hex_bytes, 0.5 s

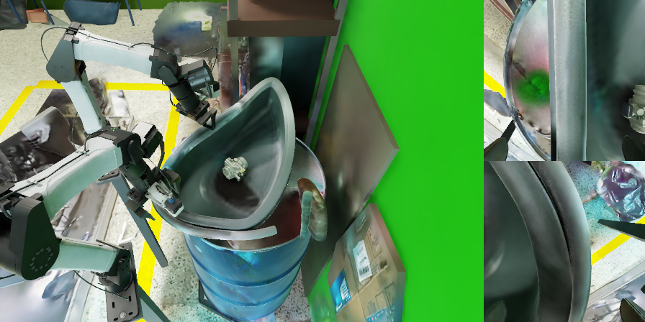R -209 678 414, 27 96 -4, -62 14 -78, 92. L -130 667 728, 31 94 13, 72 -14 -68, 92. Camera 858, 0 77 64, 100 0 0

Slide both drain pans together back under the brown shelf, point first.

7F78029237FE8017F91A47F580A9377F880080F29B
